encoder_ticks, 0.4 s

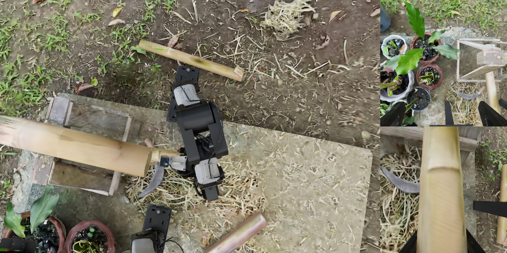R joints 116 121 51 -43 26 114, -27 -28 432, 54 -12 -83, 7 -98 19, 49. L joints 12 77 97 -83 6 10, 277 288 805, 47 -1 -88, -1 -100 0, 95. Camera -75 3 1472, 3 -15 -99, -98 -20 0
3368,3422,2633,1556,2343,3346,49,2184,2919,3146,1107,2118,2167,95

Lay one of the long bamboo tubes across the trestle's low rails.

3281,3464,2565,1764,2480,3278,7,2184,2919,3146,1107,2118,2167,95
